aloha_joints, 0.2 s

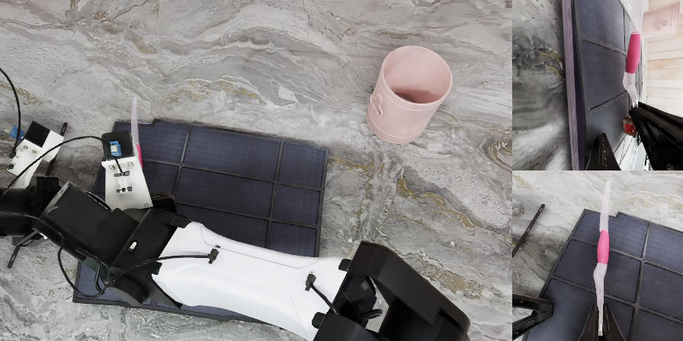R joints 60 124 91 -28 35 41, 336 82 59, 69 4 -72, 14 -99 8, 5. L joints -4 107 48 -8 58 -17, 332 142 36, 16 -85 -49, -10 -51 85, 0. Camera -5 -2 848, 44 -8 -90, -4 -100 7
[-0.065, 1.860, 0.844, -0.139, 1.006, -0.291, 0.00, 1.054, 2.168, 1.582, -0.496, 0.618, 0.715, 0.06]

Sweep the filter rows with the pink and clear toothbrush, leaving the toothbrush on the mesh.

[-0.064, 1.862, 0.843, -0.151, 0.987, -0.291, 0.00, 1.056, 2.157, 1.509, -0.372, 0.658, 0.689, 0.00]
